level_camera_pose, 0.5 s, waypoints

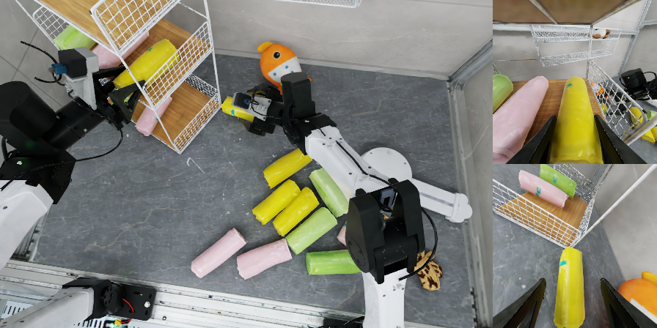R 1 645 380, -69 53 49, 30 -40 86, 75. L -224 436 319, 62 13 78, 78 1 -62, 50. Camera 723, 0 95 32, 100 0 0
R500661345431553549530460586075 L444609330562513578578501438050

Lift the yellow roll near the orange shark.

R500661344431554548530460587075 L444611332561514578579500438074
